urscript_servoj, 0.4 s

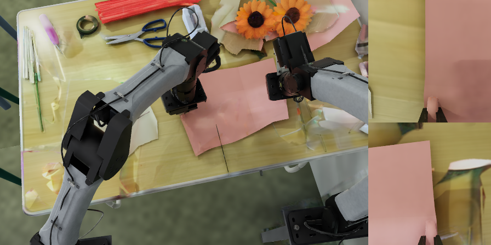R joints 12 96 52 -24 9 9, 352 -264 36, 39 -8 -92, -1 -100 9, 8. L joints -44 139 119 -75 0 -56, 323 2 28, -7 6 -100, 20 -98 -8, 8. Camera -25 22 852, 36 -3 -93, -13 -99 -2
servoj([0.2043, 1.6765, 0.9081, -0.4259, 0.1566, 0.1643]) # right
rq_move(232) # right
servoj([-0.7610, 2.4227, 2.0731, -1.3134, 0.0005, -0.9697]) # left
rq_move(232) # left

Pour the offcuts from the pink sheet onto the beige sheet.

servoj([0.1961, 1.7006, 0.8810, -0.3902, 0.1170, 0.1412]) # right
rq_move(249) # right
servoj([-0.7558, 2.4007, 2.0100, -1.2748, 0.0151, -0.9611]) # left
rq_move(249) # left
